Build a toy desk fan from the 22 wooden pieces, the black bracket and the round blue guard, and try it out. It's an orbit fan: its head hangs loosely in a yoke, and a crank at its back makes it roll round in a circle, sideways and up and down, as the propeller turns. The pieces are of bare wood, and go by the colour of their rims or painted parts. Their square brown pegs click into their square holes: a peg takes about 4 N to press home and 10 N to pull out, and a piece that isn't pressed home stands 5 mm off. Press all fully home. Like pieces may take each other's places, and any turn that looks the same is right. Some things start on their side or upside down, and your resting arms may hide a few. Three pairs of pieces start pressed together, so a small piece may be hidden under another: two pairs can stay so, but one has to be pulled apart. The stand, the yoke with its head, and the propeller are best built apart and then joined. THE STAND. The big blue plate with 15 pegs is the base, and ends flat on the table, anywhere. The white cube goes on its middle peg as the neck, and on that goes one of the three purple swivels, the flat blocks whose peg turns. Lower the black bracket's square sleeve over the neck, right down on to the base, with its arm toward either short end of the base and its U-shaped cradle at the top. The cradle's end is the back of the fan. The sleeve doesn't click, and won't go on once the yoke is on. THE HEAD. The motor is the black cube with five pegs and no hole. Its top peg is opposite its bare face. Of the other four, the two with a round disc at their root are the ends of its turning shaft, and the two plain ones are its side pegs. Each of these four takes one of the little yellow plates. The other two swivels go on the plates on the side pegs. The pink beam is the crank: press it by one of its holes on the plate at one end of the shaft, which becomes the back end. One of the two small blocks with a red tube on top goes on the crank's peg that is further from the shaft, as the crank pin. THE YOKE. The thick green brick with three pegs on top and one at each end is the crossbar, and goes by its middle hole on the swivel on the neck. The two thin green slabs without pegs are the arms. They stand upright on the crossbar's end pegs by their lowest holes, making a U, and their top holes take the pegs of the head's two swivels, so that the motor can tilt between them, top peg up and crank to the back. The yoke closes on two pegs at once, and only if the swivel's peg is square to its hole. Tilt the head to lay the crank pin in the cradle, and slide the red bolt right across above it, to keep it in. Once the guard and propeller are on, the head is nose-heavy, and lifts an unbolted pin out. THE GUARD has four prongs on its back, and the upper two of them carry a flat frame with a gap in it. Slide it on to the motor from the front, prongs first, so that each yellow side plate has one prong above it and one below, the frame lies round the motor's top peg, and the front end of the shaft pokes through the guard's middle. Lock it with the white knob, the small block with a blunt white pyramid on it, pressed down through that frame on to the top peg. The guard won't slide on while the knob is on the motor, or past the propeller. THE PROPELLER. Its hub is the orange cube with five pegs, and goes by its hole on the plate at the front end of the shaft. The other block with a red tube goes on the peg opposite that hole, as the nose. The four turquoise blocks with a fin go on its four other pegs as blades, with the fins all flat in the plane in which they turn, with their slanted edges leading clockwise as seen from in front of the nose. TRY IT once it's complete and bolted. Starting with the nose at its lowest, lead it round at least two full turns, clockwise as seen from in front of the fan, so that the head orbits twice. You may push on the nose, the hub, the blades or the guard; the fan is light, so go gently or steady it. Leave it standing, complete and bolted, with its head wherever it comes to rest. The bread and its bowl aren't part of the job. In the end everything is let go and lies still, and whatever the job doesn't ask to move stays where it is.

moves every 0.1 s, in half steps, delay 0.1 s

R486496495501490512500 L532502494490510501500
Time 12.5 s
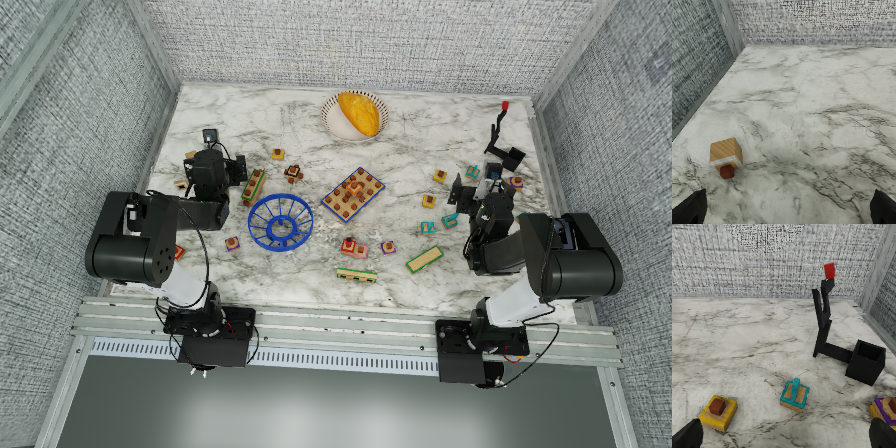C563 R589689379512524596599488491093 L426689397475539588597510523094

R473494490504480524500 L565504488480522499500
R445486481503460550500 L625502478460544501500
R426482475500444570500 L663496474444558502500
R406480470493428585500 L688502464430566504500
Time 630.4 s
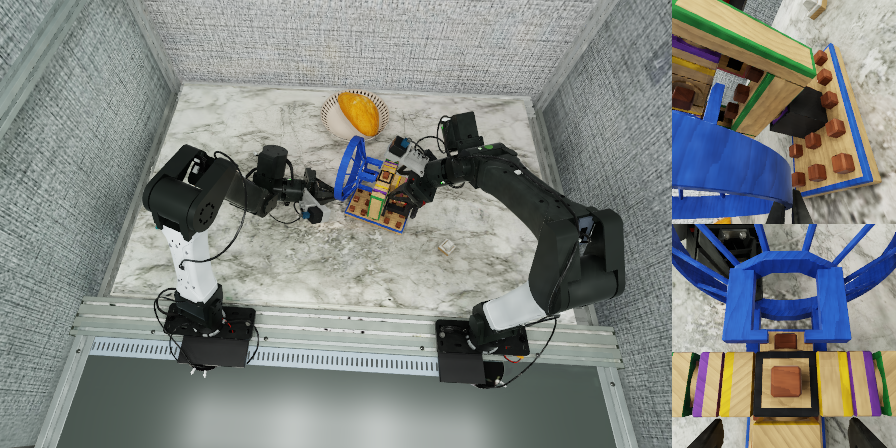C563 R537680371436574519529500596070 L503698370596526509481586452004

L502500498
L502500498
L504500498
L504502498
L504502498
L506502498
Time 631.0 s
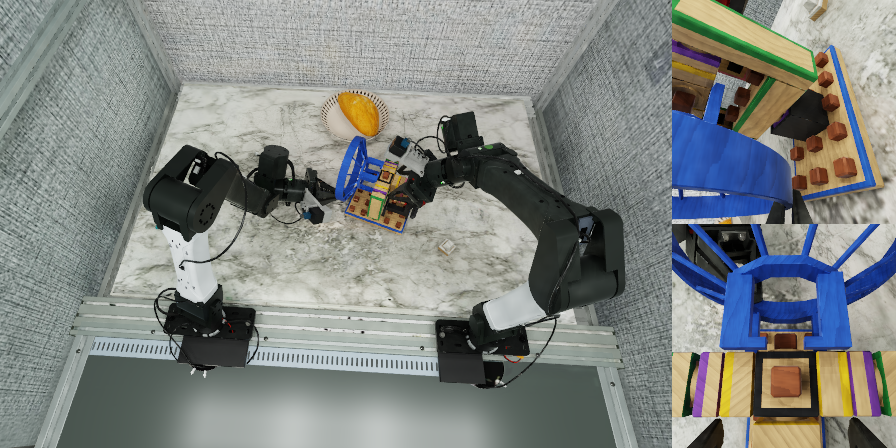C563 R537680371436574519529500596070 L503697370596526509481586452004

L508502495
L508504495
L508504495
L508504495
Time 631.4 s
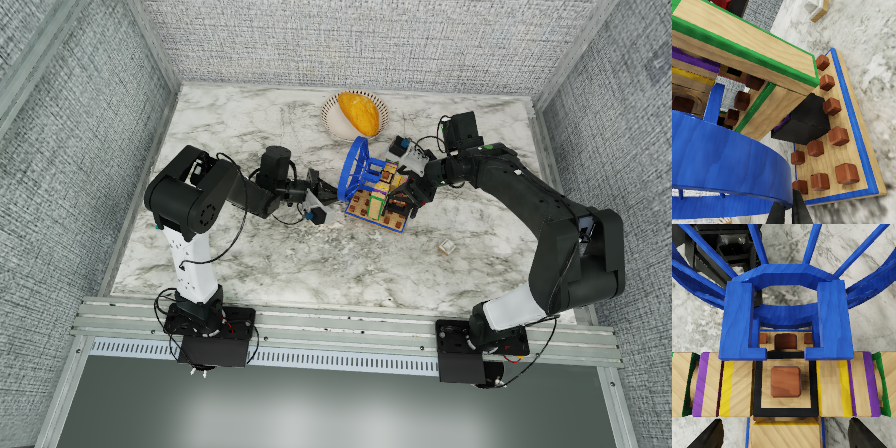C563 R537680371436574519529500596070 L505697370596527510481586452004

L508504495
L510502495
L508502494
L508502494
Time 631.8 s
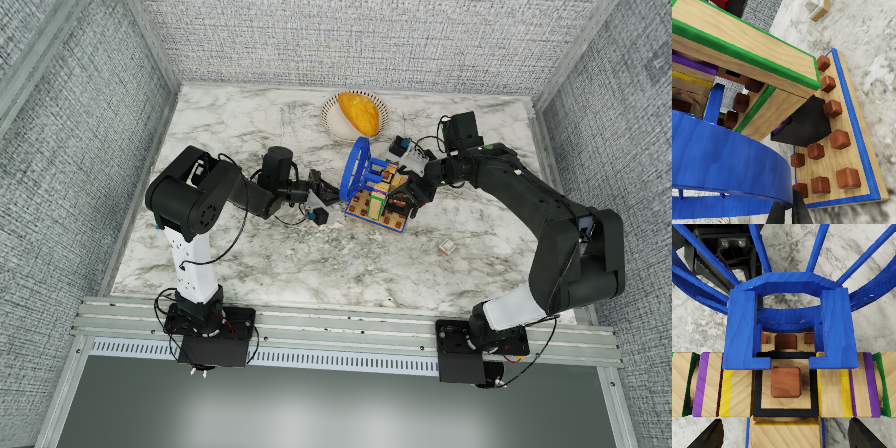C563 R537680371436574519529500596070 L506697369596527510481585452004

L506502496
L506502496
L504504496
L504504496
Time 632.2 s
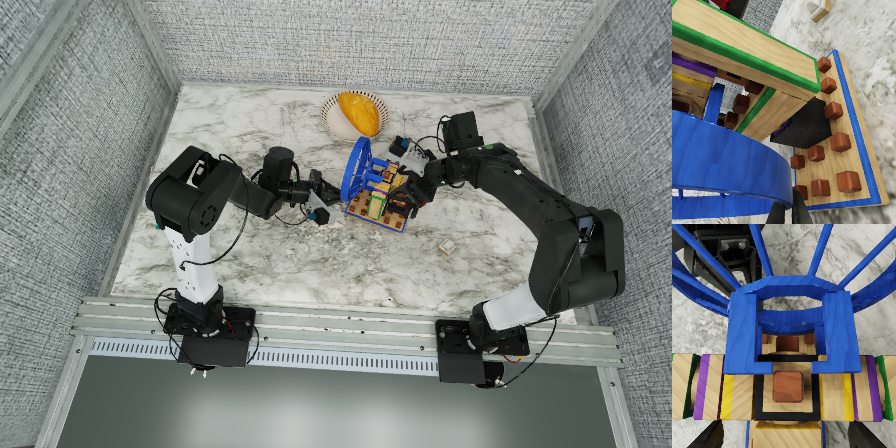C563 R537680371436574519529500596070 L506697369596527510481585451004

L504504496
L502504496
L502504496
L502504496
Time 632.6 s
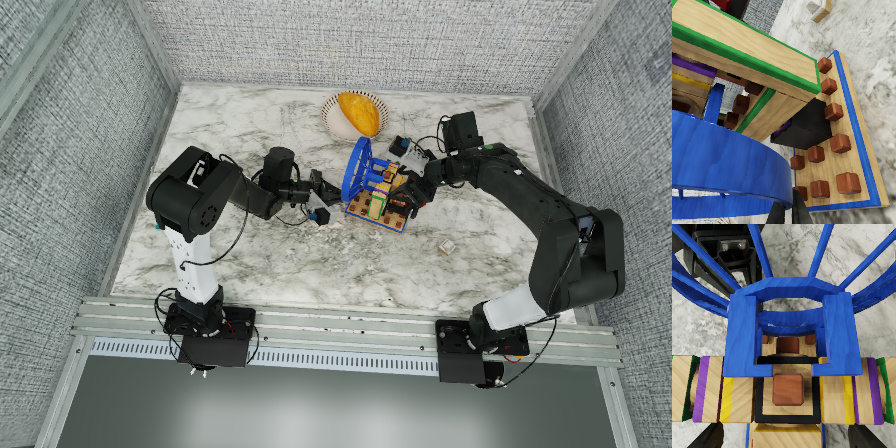C563 R537680371436574519529500596070 L506697369596527510481585451004

L502504496
L502504496
hold
hold
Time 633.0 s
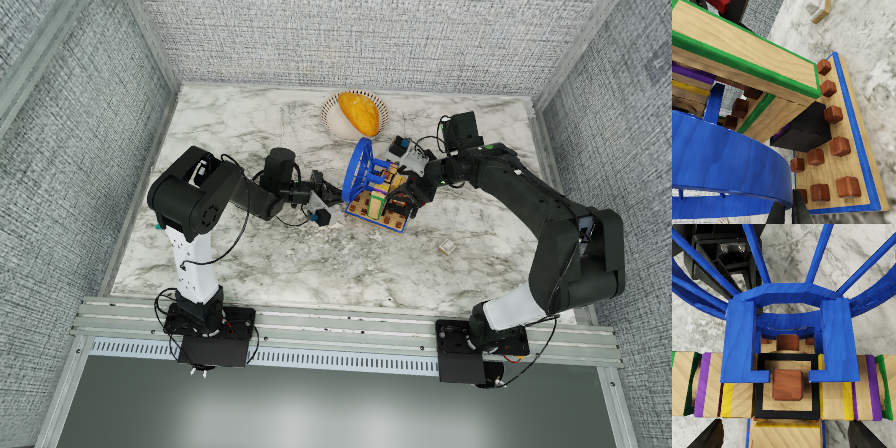C563 R537680371436574519529500596070 L507698369596527510481586452004

hold
R494496502502500506500 L502498496500506502497
R488492505507502512500 L507496492502512506497
R490492505507502512500 L511496491502510506497
R492496501505500510500 L514496493500508504497
R494494498504500506500 L513496489
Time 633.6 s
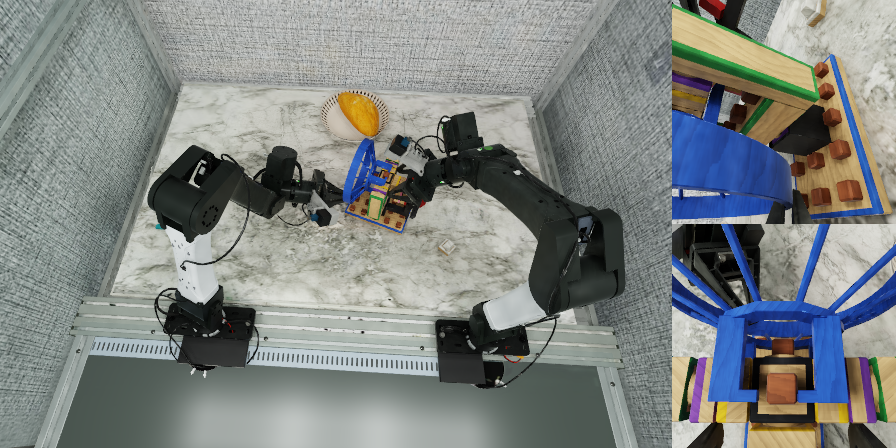C563 R536680371434573520530500595070 L508698368596528507479586454004

R494494498504500506500 L513496491
R496494498504500506500 L514498493
R496494498504500506500 L512496497
R496494496 L510496501
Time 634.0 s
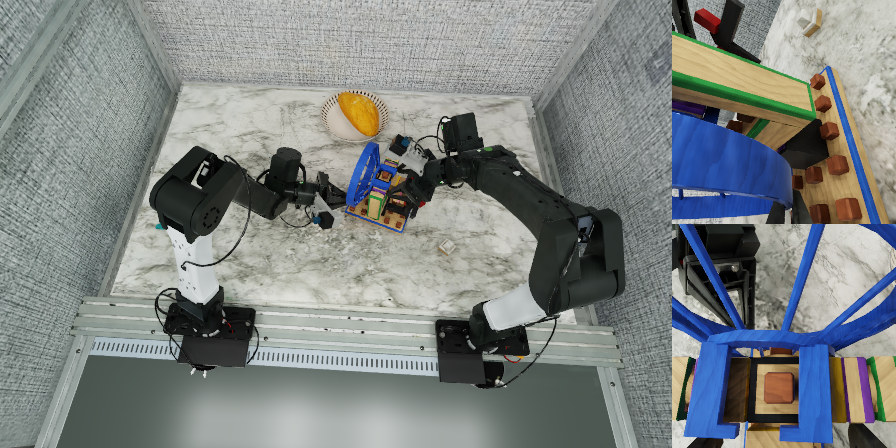C563 R536680372434572521530500595070 L510698366596528505477586454004

R496494496 L512496501
R494492498 L514496499
R494492498502496504500 L514496499
R494494498 L510496501
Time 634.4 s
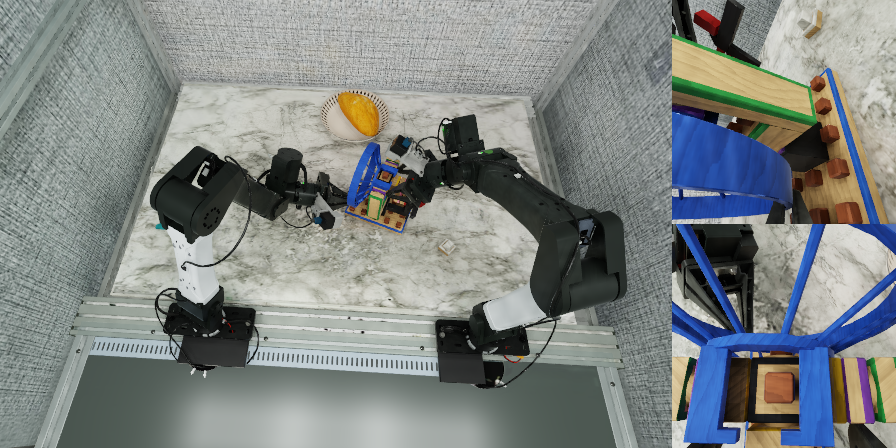C563 R536680371434571522532500595070 L510698366596528505478586454004

R496494498502496502500 L508496503
R490490499504494504500 L512496497502502502497
R486486501506492506500 L514496493502504500497
R484482501508492505500 L515494489
R484482501508492505500 L515494489
R484484501508492505500 L515494491
R484484501508492505500 L515494491
R484482501508492505500 L515494491
R488488501506494504500 L512496495
R494492498504496502500 L508496501502500502497
R496494498 L506496506
R496494498 L506496504
R496494498 L506496504
R496494498 L506496504
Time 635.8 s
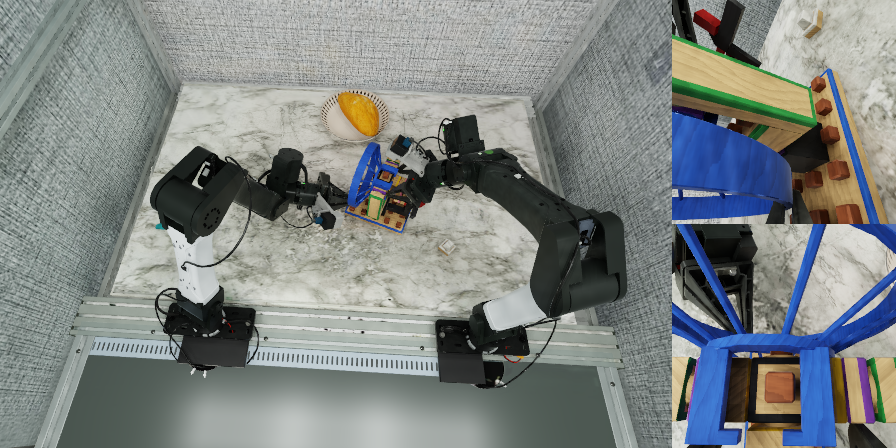C563 R536680371434571522532500595070 L510698366596528505478586453004

R496494498 L506496504
R496494498 L506496504
R496494498 L506496504
R496494498 L506498504
R496494498 L506498502
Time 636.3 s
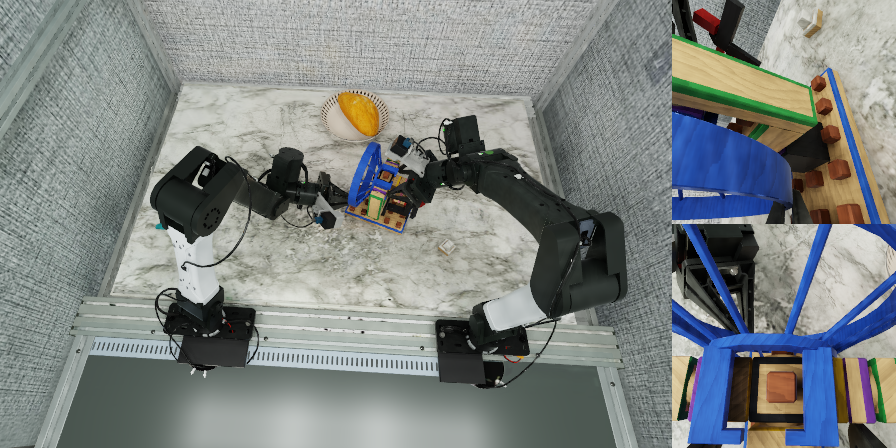C563 R536680371434571523532499595070 L511697367596528505477586454004

R496494498 L504498502
R496494500 L504498500
R494496498 L504498500
R494496500
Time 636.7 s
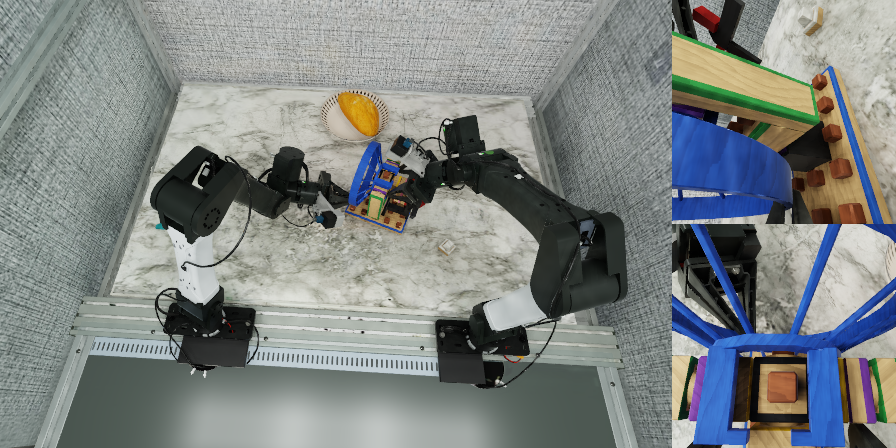C563 R536680371434571523531499595070 L511697367596529505477586454004

R498498498498498500500 L500500500
R502502498496498498500 L496500500
L496500502
L496500504
L498500506
L498500506
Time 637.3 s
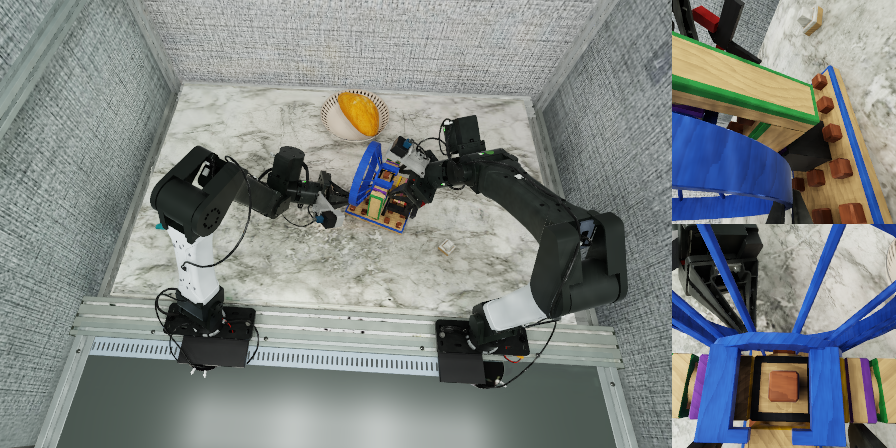C563 R537680371434572523530498595070 L511697367596529505477586454004

L498500506
L498500506
L498500506
R500504504 L498500506
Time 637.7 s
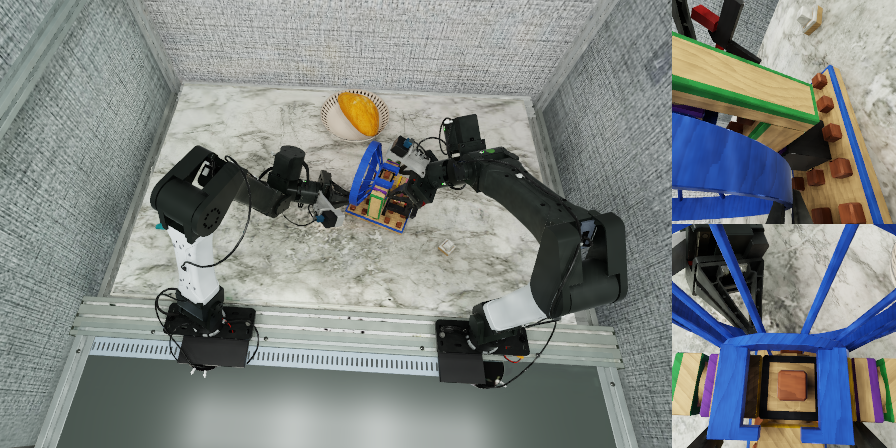C563 R537680370434572521530500595070 L511697367595529505476586454004

R500504504 L498500506
R500504504 L498500504
R500504502 L498500504
R500504502
